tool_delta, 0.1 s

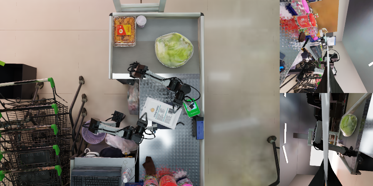R 12 1630 -113, 33 0 94, 14 99 -5, 2. L 213 1604 -96, -34 1 -94, -13 -99 4, 3. Camera 1976, -2 100 2, 100 2 0

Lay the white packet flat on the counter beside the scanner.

R503489499500502520498 L502481503499500482497
